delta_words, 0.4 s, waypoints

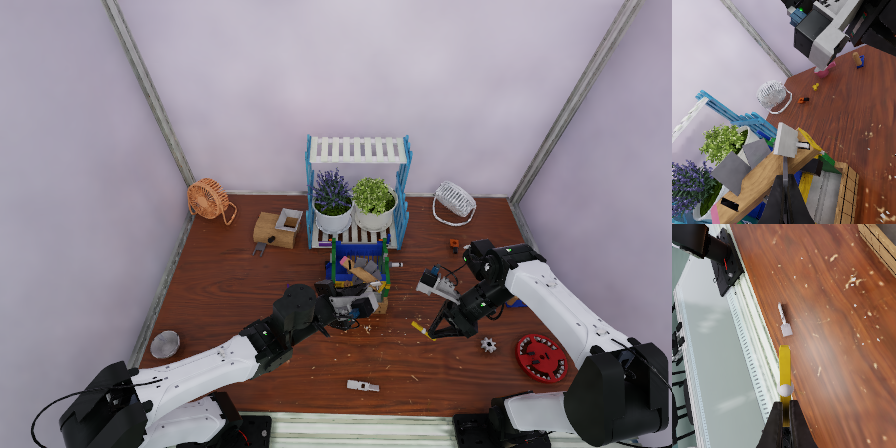R 209 710 280, -66 70 -26, 36 61 71, 6. L 53 654 357, 78 19 60, 36 65 -67, 3. Camera 882, 0 77 63, 100 0 0

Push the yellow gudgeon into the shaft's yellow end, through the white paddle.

R left 38 up 25 near 20 tipnear 27 cw 17 tipleft 12 close 6 L right 23 down 25 near 37 cw 14 tipleft 1 close 3
